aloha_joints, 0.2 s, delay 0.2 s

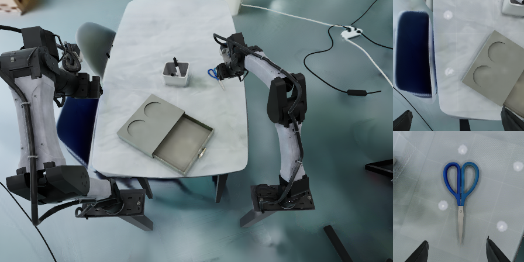R joints 17 133 116 -43 -3 0, 545 -132 84, 45 20 -87, 32 -95 -5, 60. L joints 12 78 99 -85 7 12, 279 351 307, 46 -2 -89, -2 -100 1, 92. Camera -175 28 853, 49 -3 -87, -3 -100 1
[0.208, 1.366, 1.733, -1.479, 0.124, 0.208, 1.00, 0.302, 2.327, 2.017, -0.750, -0.045, 0.001, 0.65]

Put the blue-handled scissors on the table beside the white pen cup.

[0.208, 1.366, 1.733, -1.479, 0.124, 0.208, 1.00, 0.302, 2.291, 1.979, -0.747, -0.043, 0.000, 0.65]
